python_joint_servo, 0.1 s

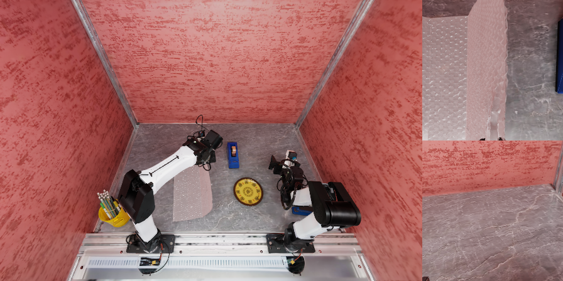R joints -3 90 15 65 2 5, 378 -333 124, 98 -10 -19, -11 -99 -4, 94. L joints -40 99 87 -54 -17 -44, 345 75 177, 48 -2 -87, 10 -99 8, 8. Camera -117 54 887, 63 -1 -78, 0 -100 1
right.servo_j([-0.048, 1.576, 0.258, 1.126, 0.041, 0.079])
right.gripper.move(0.094)
left.servo_j([-0.700, 1.735, 1.522, -0.934, -0.297, -0.763])
left.gripper.move(0.008)

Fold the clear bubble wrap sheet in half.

left.servo_j([-0.593, 1.574, 1.396, -0.904, -0.161, -0.673])
left.gripper.move(0.000)
